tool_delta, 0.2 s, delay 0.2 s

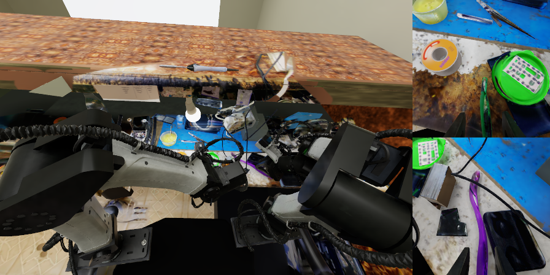R 236 510 318, -49 75 45, 67 0 74, 27. L 3 509 283, -14 71 69, 98 0 20, 39. Camera 553, 4 75 66, 100 -5 0

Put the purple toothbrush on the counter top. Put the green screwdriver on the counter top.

R499499499501500500499 L500500500500500500499
